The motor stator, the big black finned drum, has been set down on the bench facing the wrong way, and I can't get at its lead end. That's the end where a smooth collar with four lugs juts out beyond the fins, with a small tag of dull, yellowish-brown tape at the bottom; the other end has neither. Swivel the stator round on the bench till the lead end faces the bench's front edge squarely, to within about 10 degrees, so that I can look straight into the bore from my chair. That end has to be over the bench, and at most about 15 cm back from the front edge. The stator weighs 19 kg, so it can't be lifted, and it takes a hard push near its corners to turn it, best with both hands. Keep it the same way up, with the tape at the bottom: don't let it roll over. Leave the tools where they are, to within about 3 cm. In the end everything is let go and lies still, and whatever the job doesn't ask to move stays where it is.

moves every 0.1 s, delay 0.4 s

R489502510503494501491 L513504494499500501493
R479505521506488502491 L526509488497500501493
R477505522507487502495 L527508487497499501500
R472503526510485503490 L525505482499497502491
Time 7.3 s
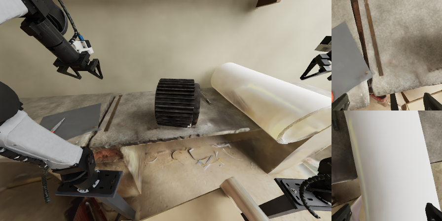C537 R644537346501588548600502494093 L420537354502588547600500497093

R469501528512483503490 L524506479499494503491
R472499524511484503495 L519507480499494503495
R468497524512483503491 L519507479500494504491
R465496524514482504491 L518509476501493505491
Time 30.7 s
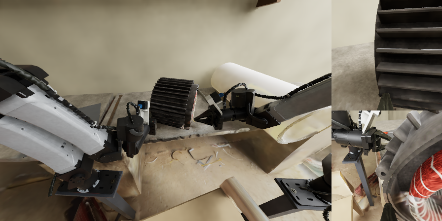C537 R533577332402521502503504600000 L482576341520509597598501480000

R500504500 L507494501
R500504500 L506495501
R500504500 L506495501
R500504500 L506495501
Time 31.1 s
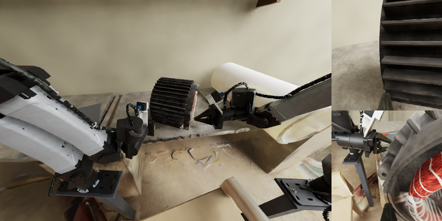C537 R532576331402521501502503600000 L481579342517511598598504482000

R500504501 L505496501
R500503501 L503498501
R500503500
R500503500
R500503501
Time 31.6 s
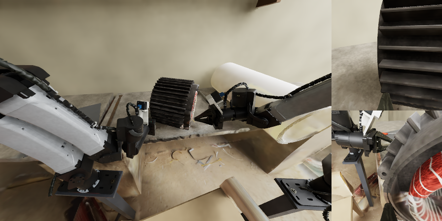C537 R532576331402521501502503600000 L482577342518510598598503482000

R498507502500504498500 L506495497500502497500
R497512504500508497500 L511489494501504495500
R497511504500508497500 L510489494501503495500
R497508504500506498500 L505492496501502496500
R497502503500504499500 L500496499
R498500502 L499497499
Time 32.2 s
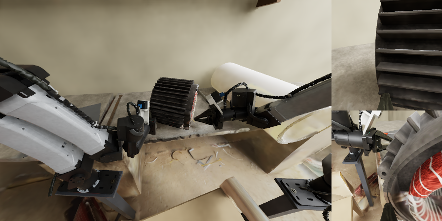C537 R532576332402521502503503600000 L483576342519510598598502481000

R498500501 L499497499
R498500501 L498498499
R498500500 L498498500
L498498500
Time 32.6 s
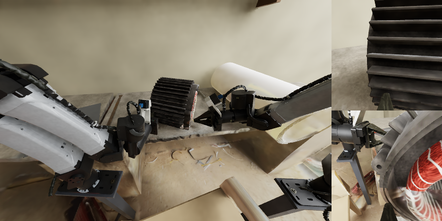C537 R532579332403523506507503600000 L486575341521508597598500479000

L499500500
hold
L499502500
L499502500
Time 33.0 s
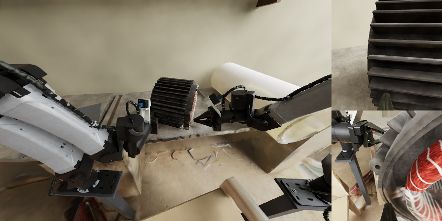C537 R532579333403524508509503600000 L486574341521508597598499479000

L499502500
R497497500501499501500 L496508500499500503500
R494495499 L493514500499500505500
R490495501 L495512502499500505500
R486494504 L499508505500500503500
R487494506 L502503507
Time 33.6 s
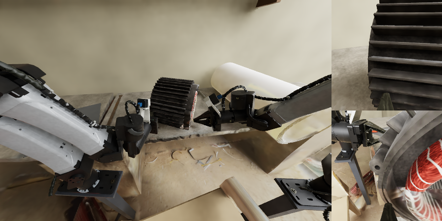C537 R531579333403524508509503600000 L485574341521507597598498479000

R489495507 L503501507
R491497502501500501500 L503499507
R490498498501498501500 L502497507500499501500
R486500494501497500500 L501497508500498501500
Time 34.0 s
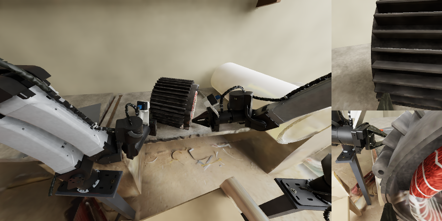C537 R529579332403524507508503600000 L484577341521509597598500479000

R482501489500496500500 L501496509500497501500
R479503486500494500500 L501496511501496501500
R475504482500493499500 L500495513501496501500
R445505491501510499500 L490494525497501502500
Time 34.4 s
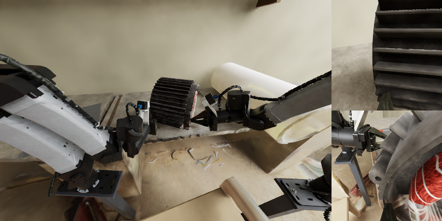C537 R528579333403523507508503600000 L483577342521509597598500479000

R415506500501526499500 L481494537494507503500
R417506501501525499500 L483495535494507503500
R500500500500500500500 L500500500500500500500
R500500500500500500500 L500500500500500500500
R526501499 L508504497
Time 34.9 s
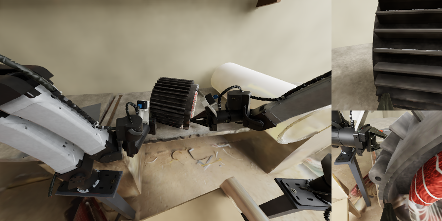C537 R529579331403524507508504600000 L483576342521509597598500479000

R520494501 L496497507500496500500
R505487497502497502500 L499494504
R501490494502496502500 L501495503
R502491495502497501500 L501497503
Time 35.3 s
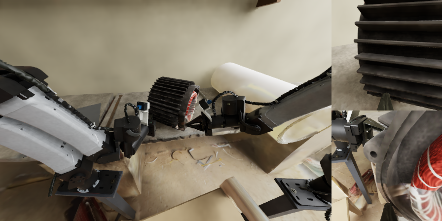C537 R526585331405529512514506599000 L483579342526512596597502474000

R502493496502497501500 L501497503
R502497498 L500498503
R502502499 L499499502
R501504500 L498500501
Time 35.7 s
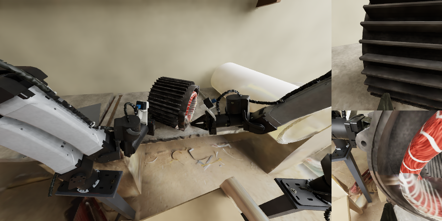C537 R529584332405528512514507599000 L483578342525511596597501475000

R501503501
R500502501
hold
hold
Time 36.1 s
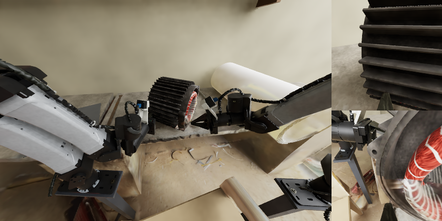C537 R529582331404526509511505599000 L483578343524511596597501476000

R498494499501503501500 L496496501499502500500
R495486497503505503500 L493493502497504500500
R493479496505507505500 L491492503495506501500
R491472495506508506500 L492498501493508503500
R493476499505507506500 L499508499492508506500
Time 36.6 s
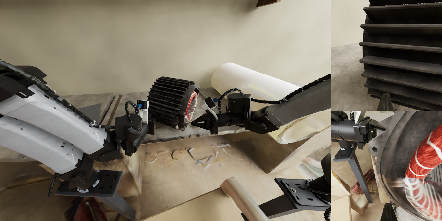C537 R529582331404527509511506599000 L482578343523512597597501477000

R496482504503507505500 L505514497493507507500
R499489506501505504500 L508515496495506506500
R499492504501504503500 L506512497496505504500
R499492503501503503500 L506507498498504503500
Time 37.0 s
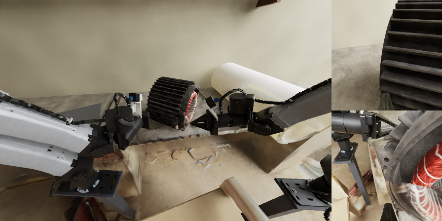C537 R527578328404525513513502599000 L477571345523511597597496477000

R499492502501503503500 L505505498498503502500
R498492501500502503500 L504503499
R499494500 L503501499
R499495500 L502499500
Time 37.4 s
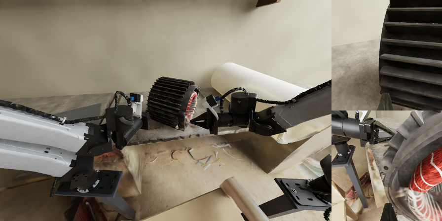C537 R527577329404524516516500599000 L478574345526516595597499474000

R500497500 L501498500
L501498500
hold
hold
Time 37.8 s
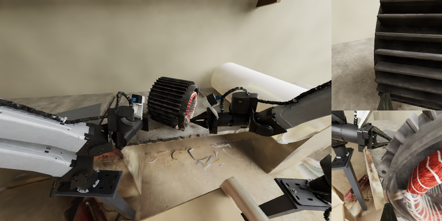C537 R526575329404522518519500598000 L479575344528519594596501472000

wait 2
R495508502499501498500 L501503500500502500500
R490515505498503497500 L503505500500504500500
R486514507498503497500 L504505502501504500500
R484512511499502498500 L503504504502503500500
R486506512 L502503505502502500500
R488503511 L501501504503501500500
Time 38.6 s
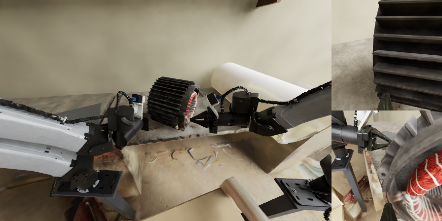C537 R526575329404521519519500598000 L479575344529519594596500471000

R490504506 L500500504
R489505503499500499500 L499499505
R487507499499499498500 L498497507502499500500
R485508498499498498500 L497496509
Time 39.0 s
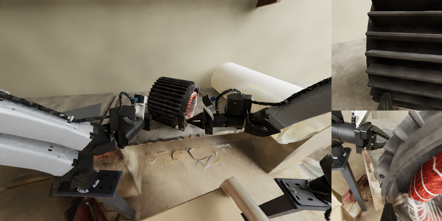C537 R523577330405523520520501598000 L481576345531518593595500468000

R484510497498497498500 L497496510501498500500
R481511495498497497500 L497495512502497500500
R456514507499511497500 L491495521500502500500
R431516519499526497500 L485494531498507500500
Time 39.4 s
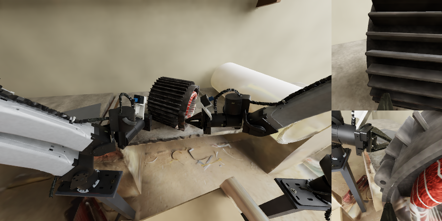C537 R521577330404522519520501598000 L481576345531517593595500468000

R500500500500500500500 L500500500500500500500
R500500500500500500500 L500500500500500500500
R497500501
R503507500 L504498496
R502505501 L501498498
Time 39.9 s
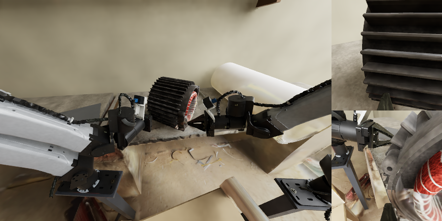C537 R524578328405524518519502598000 L482576344534517593594500466000

R502504502 L500498499
R501503502 L500498499
R501503502
R501503501
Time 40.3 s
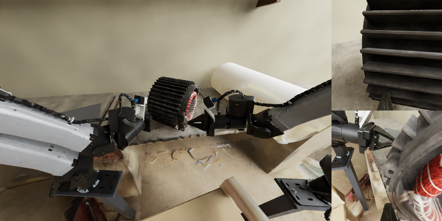C537 R524578327404523518519502598000 L482576344533518593594500467000

R501503501 L499498500
R501503501
R501503501
R500503501
R500503501
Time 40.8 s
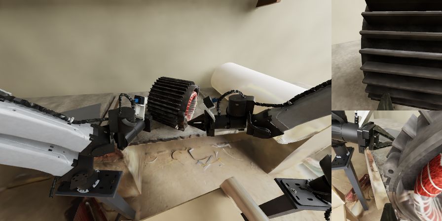C537 R524578327404523518519502598000 L482576344533517593594500466000

R503505505500502499500 L494501498499499501500
R505506509500504498500 L489502496497499503500
R505506508499504498500 L490502496497499502500
R502505505499503499500 L493506498497499503500
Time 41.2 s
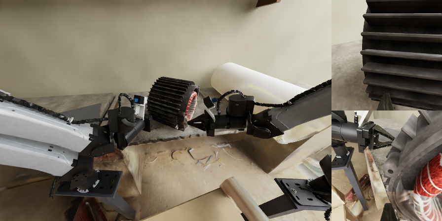C537 R524578327404523518519502598000 L482576344533517593594499467000

R501505502 L496511500497499504500
R501504501 L498510500498500504500
R500504501 L498507500
R500503502 L499506500
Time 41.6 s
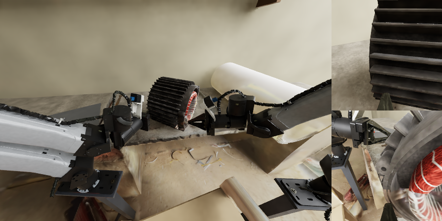C537 R525578329405523520521502598000 L480573343533517593594498467000

R500503501 L499505500
R500503501 L499504500
R500503500 L500503499
R499502500 L500502499
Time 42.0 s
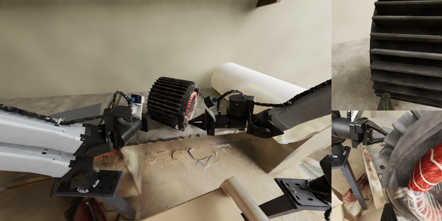C537 R525578329405524520522502598000 L479575343532519593595500467000

L500502499
hold
hold
hold
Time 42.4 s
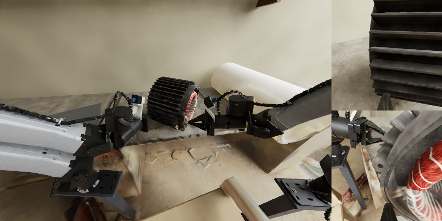C537 R525579330405524521522502597000 L479575343532519593595500467000

hold
hold
hold
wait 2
R497496500501500501500 L500501503
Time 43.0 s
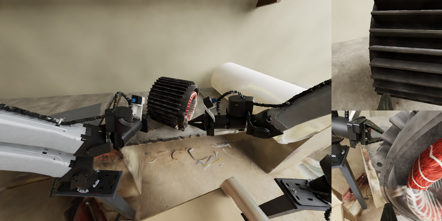C537 R525579330405525521522502597000 L479576343532520593595501467000

R494492500502499502500 L501503505
R491492503 L502502507
R487492506 L503499508
R486491506 L504495508503500497500
R488491504 L505493508504500496500
R490493500 L504491507503500496500
R489495497501499501500 L502489506503500496500
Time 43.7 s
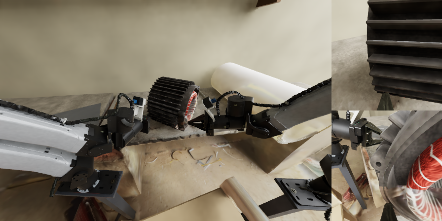C537 R524580330405525521523502597000 L479578344532522592594502467000

R487497495501498500500 L500489506503499497500
R486497494501497500500 L500489507503498497500
R484498493501497500500 L500489507502498498500
R482499491500496500500 L500489508502498497500
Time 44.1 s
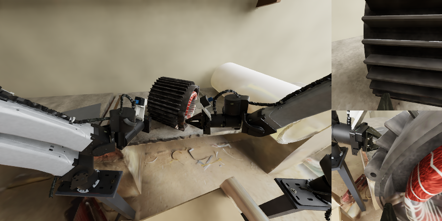C537 R522579331405524521522502597000 L480579345532521592594502467000

R456501503501510499500 L493489520501503498500
R431504515501525499500 L487489531499508498500
R500500500500500500500 L500500500500500500500
R500500500500500500500 L500500500500500500500
R499494503 L508498490
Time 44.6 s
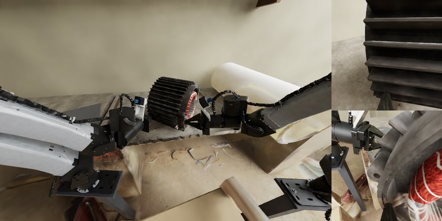C537 R521580331405524521522502597000 L480579346533521592594502466000

R486480503505501504500 L496497502501496499500
R494488499503500502500 L493494505501495498500
R498492501 L494496504501496498500
R498492501 L495496504501497498500
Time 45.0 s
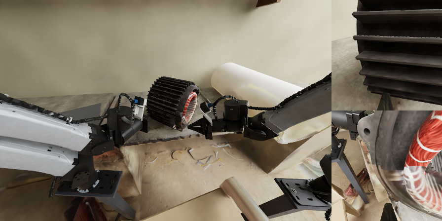C537 R524585330407529522524506597000 L480581346537523590592503461000

R498492500 L496495503501497498500
R498492500 L497496503501497498500
R498492500 L498496502
R498492500 L500497501
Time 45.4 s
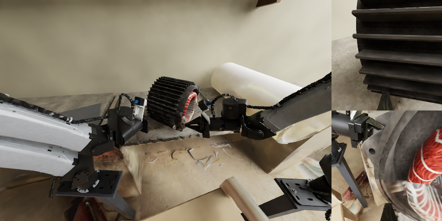C537 R522584330407528522524504597000 L480581346536523590593503462000

R498492500 L501497501
R498493500 L501497500
R499495499 L502497500
R500497499 L502498500
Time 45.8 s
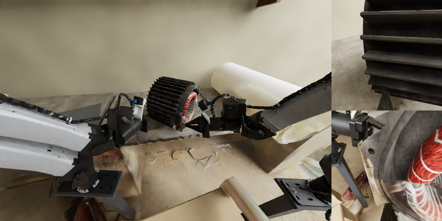C537 R522583330407528523525504597000 L478580346534523591593502465000

R499492498502501501500 L495489500500501498500
R498487497503502502500 L488481500499500497500
R498483496504504503500 L489484500
R498481497505505504500 L496496499497502501500
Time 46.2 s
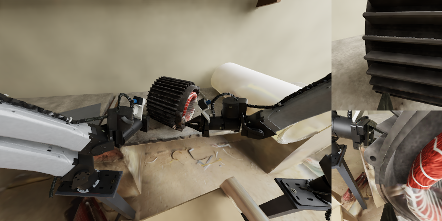C537 R521582330406526523524504597000 L478580346533522592594502465000

R500488499503504502500 L503510498495503505500
R501496502502503501500 L504514498495503506500
R502500503 L503509499496503504500
R502502503 L504506499497503503500
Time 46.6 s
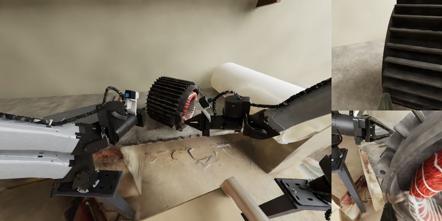C537 R520577329406523525526501597000 L474571347532515593595496468000

R502502502 L503503499498502502500
R502502501 L503500500
R501502501
R501502501
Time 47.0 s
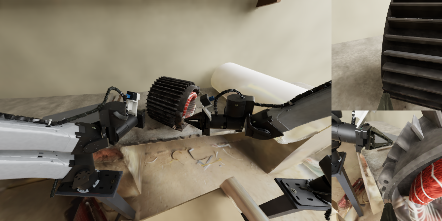C537 R520575328406521527528499596000 L474575347533521592594499467000

R501502501
R501503500 L500498500
R501503500 L500498500
R501504500 L500498500
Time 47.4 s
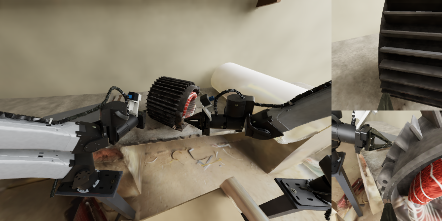C537 R520575329406521528528499596000 L475576347533523591594500466000

R502505500
R501505500
R501504499
R500503500
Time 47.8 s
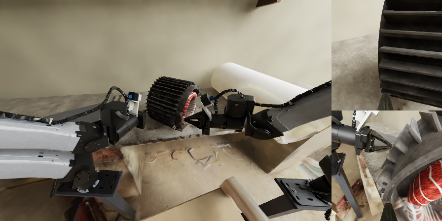C537 R520574329406520528528499596000 L475576347534523591594500466000

R500503500
R501510502497501498500 L505501500501503500500
R502518503495501497500 L509503499501506500500
R498517505495501497500 L510503502501506500500
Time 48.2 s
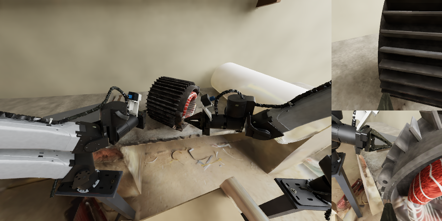C537 R520574329406520528528499596000 L475575347534523591594500466000

R494514507496501498500 L508502504502504500500
R492506507 L505502505502502500500
R491499508 L504500505503502500500
R490494507499500502500 L502497505503501499500
R490494505 L500498504
R489497502498499501500 L499499504
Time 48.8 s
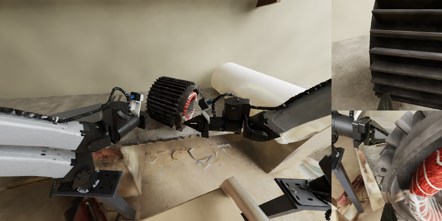C537 R520580329407525528528500596000 L478577347538523590592500461000

R488500500 L499499505501499500500
R486500499498498500500 L499499506
R484501499498498500500 L499497507
R462505512498511499500 L494495518502503500500
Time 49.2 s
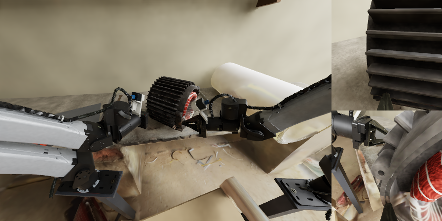C537 R518580330407524528528500596000 L479576348538522590592500461000

R439508525498525499500 L489494528502508499500
R500500500500500500500 L500500500500500500500
R500500500500500500500 L500500500500500500500
R496494501 L497503505500497501500
L493504508500496501500
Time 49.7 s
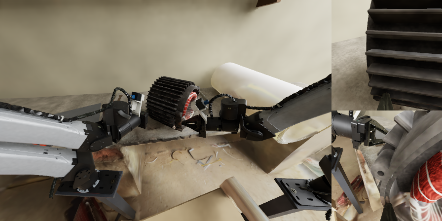C537 R519581329407525528529500596000 L479576348540522589591499459000

hold
R500497500
R500497500
R500497500
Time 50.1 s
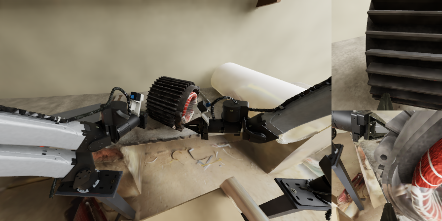C537 R520583328408527527529501596000 L478577348541522588591499458000

R499497500
R499497500
R499497500 L498503500
R499497500 L498503500
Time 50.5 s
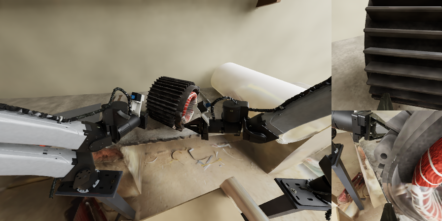C537 R521583328408527527529501596000 L479577348541522588591499458000

R500498500 L498504500
R499498500 L498504500
R501489501500501502500 L494504497498498503500
R503480502500501504500 L490503494497497504500
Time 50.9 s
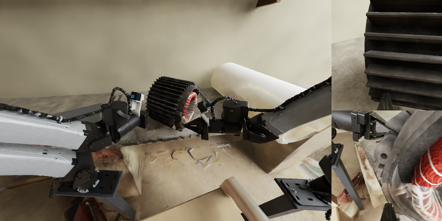C537 R521583328408527527529501596000 L479576348541521589591498458000

R503481502500501504500 L491503494498497504500
R502488501 L493505496497498504500
R502499501 L496510499497498504500
R502503501 L497509499497499503500
R502503501 L499506500498499502500
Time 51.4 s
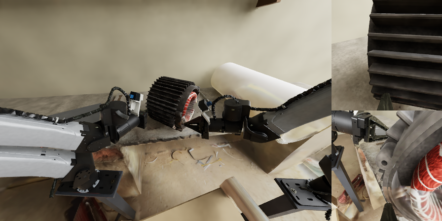C537 R521579328407524528529500596000 L478575347540521589591499459000

R502503501 L499505499
R501503501 L500504499
R501502500 L500503500
hold
